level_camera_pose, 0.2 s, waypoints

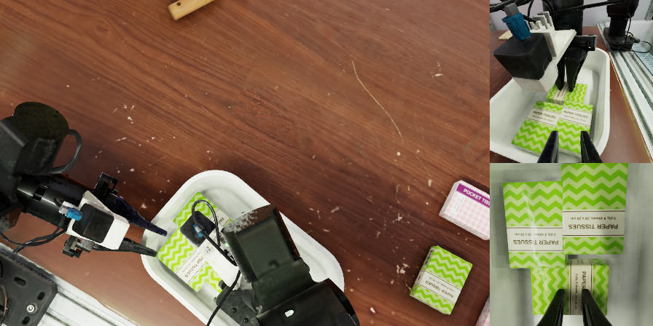R -1 737 11, -26 95 17, 64 3 77, 16. L -116 695 48, 87 31 -39, -43 6 -90, 20. Camera 774, 0 98 21, 100 0 0
R500684253474595517564503577016 L471674262587531461457506410020

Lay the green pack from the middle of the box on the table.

R502684255477596518564501577015 L470677262586536464460503408020
